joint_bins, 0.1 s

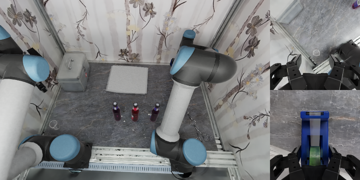R joints -196 -57 87 -121 -90 141, 682 -356 78, 0 0 -100, -40 92 0, 56. L joints -181 -125 112 -77 -90 39, 240 435 366, 0 0 -100, -64 -77 0, 61. Camera -141 -14 935, 55 0 -83, 3 -100 2

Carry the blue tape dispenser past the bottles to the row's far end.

128 128 128 128 128 128 46 128 128 128 128 128 128 182
